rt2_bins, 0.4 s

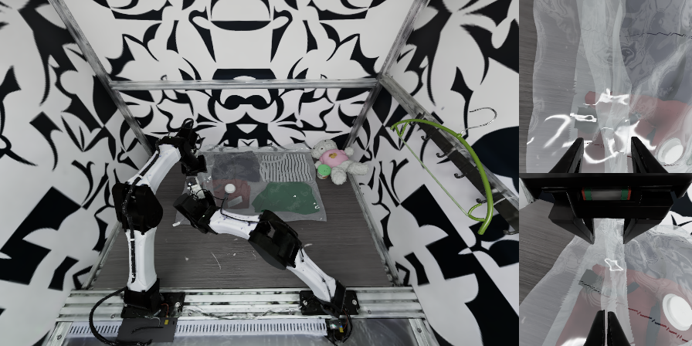R 393 183 112, 88 19 -42, 27 -95 13, 2. L 503 209 119, 27 -11 -96, 19 -97 16, 43. Camera -54 -57 801, 63 -1 -78, -1 -100 0

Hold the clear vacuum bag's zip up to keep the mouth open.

0 128 128 128 127 128 129 255 128 128 128 128 130 133 128
